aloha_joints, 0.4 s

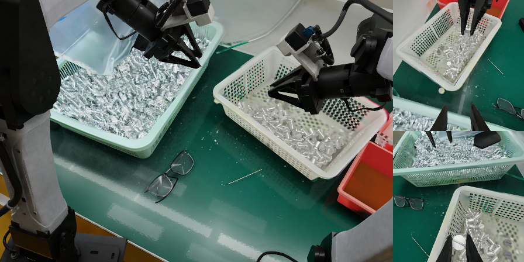R joints -8 90 61 -44 -54 -63, 328 -139 158, 29 78 -55, 91 -40 -8, 15. L joints -12 112 100 -70 49 81, 364 25 194, -6 -75 -66, -99 10 -3, 25. Camera -105 -29 611, 57 6 -82, 10 -99 0
[-0.207, 1.955, 1.753, -1.230, 0.850, 1.414, 0.27, -0.145, 1.564, 1.057, -0.764, -0.946, -1.100, 0.16]

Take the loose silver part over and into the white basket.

[-0.192, 2.033, 1.861, -1.199, 0.667, 1.277, 0.28, -0.227, 1.700, 1.192, -0.822, -0.816, -1.203, 0.12]
